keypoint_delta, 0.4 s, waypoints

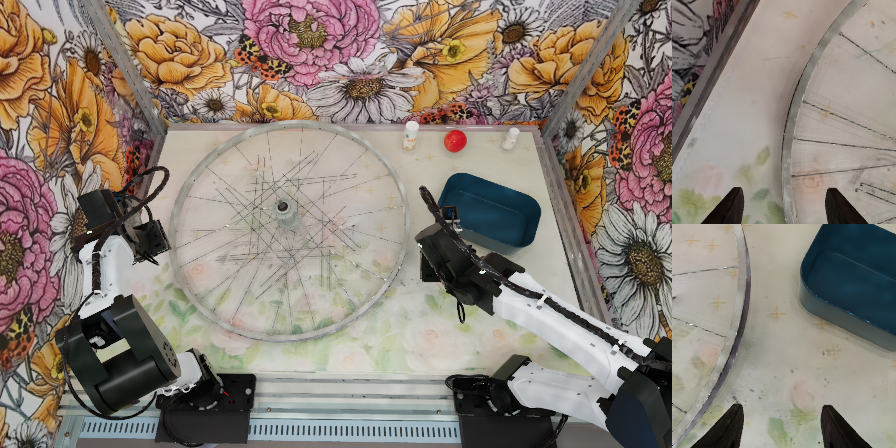R 218 787 383, 6 77 63, 100 -6 -2, 53. L -413 804 423, -9 87 48, 92 -11 38, 54. Camera 928, 0 86 51, 100 1 0

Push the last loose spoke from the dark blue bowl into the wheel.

R500498501495499500504499500 L500500500503499503495500500
